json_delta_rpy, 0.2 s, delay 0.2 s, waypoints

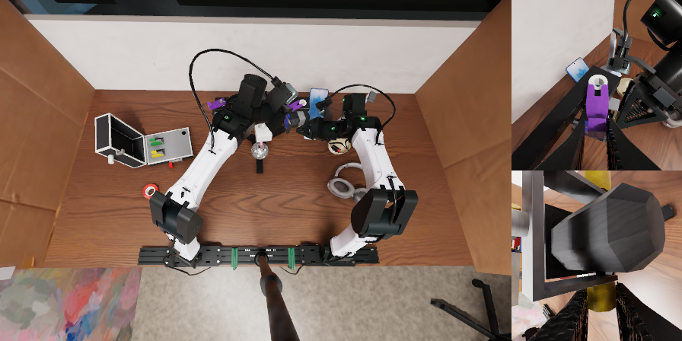R 424 -144 212, 32 72 -62, 20 -69 -70, 22. L 436 -72 324, 47 -74 -48, -85 -53 -1, 16. Camera 26 39 902, 33 -2 -94, 0 -100 2

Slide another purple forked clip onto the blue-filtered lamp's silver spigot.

{"right": {"position": {"x": 2.0, "y": 0.0, "z": 10.0}, "rotation": {"roll": 0.0, "pitch": 0.0, "yaw": 0.6}, "grip": 0.00}, "left": {"position": {"x": 0.6, "y": -0.6, "z": -0.5}, "rotation": {"roll": 0.0, "pitch": 0.0, "yaw": -0.2}, "grip": 0.00}}
